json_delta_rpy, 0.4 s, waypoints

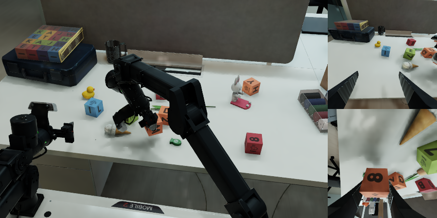R 330 20 72, 18 -30 -94, 86 51 0, 48. L 238 300 106, 96 -1 -28, 0 -100 3, 88. Camera -461 -166 762, 78 14 -61, 17 -98 0

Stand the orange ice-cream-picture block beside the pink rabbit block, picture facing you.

{"right": {"position": {"x": 1.2, "y": -52.2, "z": 36.4}, "rotation": {"roll": 20.3, "pitch": -11.3, "yaw": -23.5}, "grip": 0.32}, "left": {"position": {"x": 0.0, "y": 0.0, "z": 0.1}}}
